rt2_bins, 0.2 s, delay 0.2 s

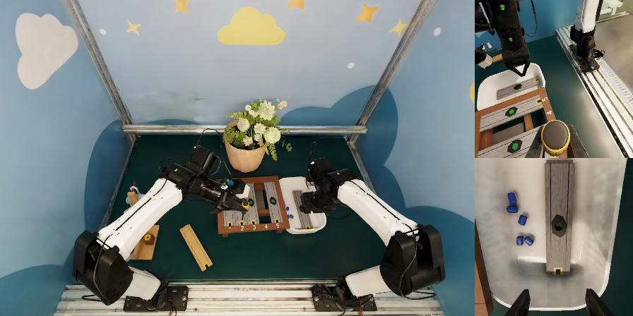R 275 -233 116, 16 2 -99, 8 -100 0, 55. L 207 26 265, -18 -87 -47, -96 26 -12, 19. Camera -125 58 890, 64 -1 -77, 0 -100 2

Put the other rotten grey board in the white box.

0 118 145 133 136 120 124 100 129 128 121 129 128 128 255
